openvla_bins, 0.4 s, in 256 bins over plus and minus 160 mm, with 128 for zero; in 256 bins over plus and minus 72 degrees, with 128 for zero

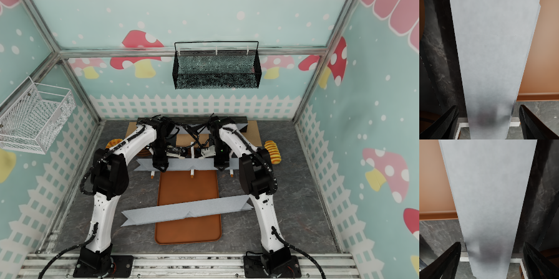R 52 105 992, 1 64 77, -2 -77 64, 78. L -213 107 989, -1 64 77, 3 77 -63, 78. Camera 894, 0 -63 -78

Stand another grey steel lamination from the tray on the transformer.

128 129 128 128 128 128 150 128 128 129 128 128 128 150
